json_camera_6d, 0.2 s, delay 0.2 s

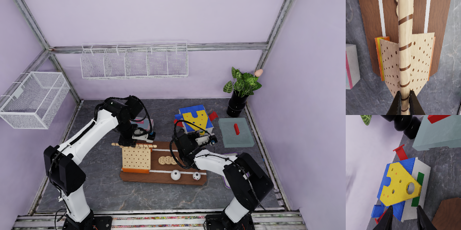R 131 101 905, 41 -40 82, 38 89 24, 33. L -181 135 811, 9 63 77, -7 77 -63, 11. Camera 881, -1 -64 -77
{"right": {"position": [0.131, 0.101, 0.905], "rotation": [0.830, -0.209, -0.517, 0.377, 0.894, 0.243], "gripper": 0.033}, "left": {"position": [-0.181, 0.135, 0.811], "rotation": [0.993, -0.002, -0.115, -0.072, 0.773, -0.630], "gripper": 0.011}}

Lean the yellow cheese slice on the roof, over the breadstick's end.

{"right": {"position": [0.124, 0.106, 0.901], "rotation": [0.872, 0.226, -0.434, 0.071, 0.818, 0.570], "gripper": 0.034}, "left": {"position": [-0.181, 0.135, 0.812], "rotation": [0.994, -0.001, -0.113, -0.071, 0.774, -0.629], "gripper": 0.000}}
